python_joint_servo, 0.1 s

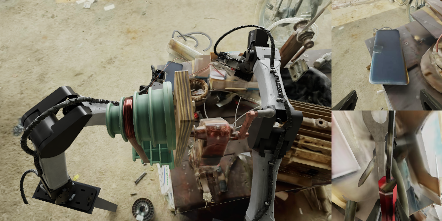R joints 8 151 145 -55 1 -71, 612 -217 69, 48 4 -88, 86 -21 46, 20. L joints -35 111 56 18 -25 -17, 436 80 60, 83 -6 -55, -9 -100 -1, 93. Camera -10 -48 790, 45 11 -89, 24 -97 0
right.servo_j([0.143, 2.638, 2.524, -0.958, 0.022, -1.239])
right.gripper.move(0.020)
left.servo_j([-0.615, 1.945, 0.972, 0.318, -0.439, -0.300])
left.gripper.move(0.093)

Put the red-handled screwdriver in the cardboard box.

right.servo_j([0.144, 2.636, 2.524, -0.958, 0.021, -1.239])
right.gripper.move(0.000)
